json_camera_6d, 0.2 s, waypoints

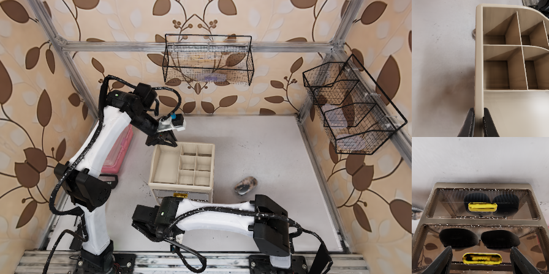R -84 251 761, 6 8 99, -100 -6 7, 68. L -113 21 763, 64 52 56, -8 77 -63, 9. Camera 883, -1 -63 -78
{"right": {"position": [-0.084, 0.251, 0.761], "rotation": [-0.063, 0.995, -0.076, -0.996, -0.058, 0.068], "gripper": 0.068}, "left": {"position": [-0.113, 0.021, 0.763], "rotation": [0.765, -0.356, -0.537, -0.081, 0.774, -0.628], "gripper": 0.009}}

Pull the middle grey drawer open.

{"right": {"position": [-0.083, 0.246, 0.765], "rotation": [-0.061, 0.995, -0.076, -0.996, -0.055, 0.070], "gripper": 0.056}, "left": {"position": [-0.113, 0.021, 0.763], "rotation": [0.764, -0.356, -0.538, -0.082, 0.774, -0.628], "gripper": 0.003}}
